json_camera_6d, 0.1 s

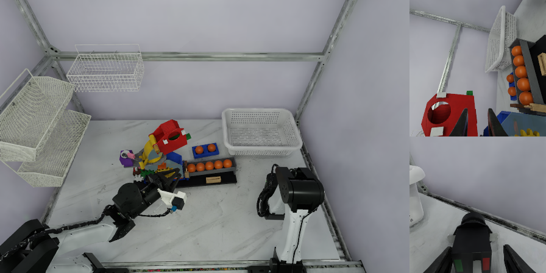R 395 189 958, 82 -28 50, 55 65 -53, 58. L -97 130 778, 71 -52 48, 13 76 64, 22. Camera 891, 1 -65 -76
{"right": {"position": [0.395, 0.189, 0.958], "rotation": [0.173, -0.707, -0.686, 0.547, 0.648, -0.529], "gripper": 0.058}, "left": {"position": [-0.097, 0.130, 0.778], "rotation": [0.692, 0.391, -0.607, 0.128, 0.761, 0.636], "gripper": 0.022}}

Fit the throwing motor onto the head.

{"right": {"position": [0.398, 0.184, 0.968], "rotation": [0.171, -0.714, -0.679, 0.570, 0.634, -0.523], "gripper": 0.059}, "left": {"position": [-0.097, 0.130, 0.778], "rotation": [0.692, 0.391, -0.607, 0.128, 0.761, 0.636], "gripper": 0.021}}
